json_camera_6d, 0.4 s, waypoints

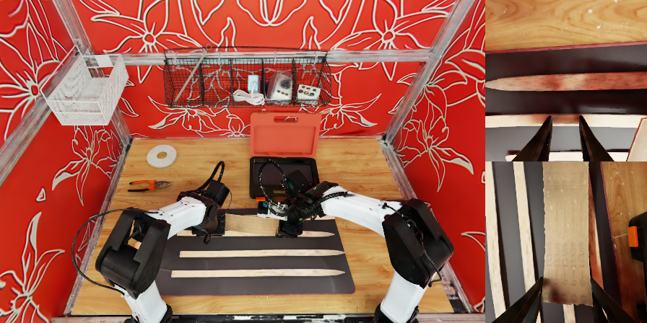R 119 212 890, -40 53 75, 14 -77 62, 58. L -104 236 923, 1 48 88, 100 1 -1, 37. Camera 875, -1 -65 -76
{"right": {"position": [0.119, 0.212, 0.890], "rotation": [-0.907, -0.353, -0.228, 0.142, -0.768, 0.625], "gripper": 0.058}, "left": {"position": [-0.104, 0.236, 0.923], "rotation": [0.011, -0.876, 0.482, 1.000, 0.007, -0.010], "gripper": 0.037}}

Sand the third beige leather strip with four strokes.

{"right": {"position": [0.113, 0.212, 0.897], "rotation": [-0.909, -0.287, -0.302, 0.020, -0.755, 0.656], "gripper": 0.042}, "left": {"position": [-0.107, 0.247, 0.928], "rotation": [0.016, -0.870, 0.494, 1.000, 0.014, -0.007], "gripper": 0.037}}
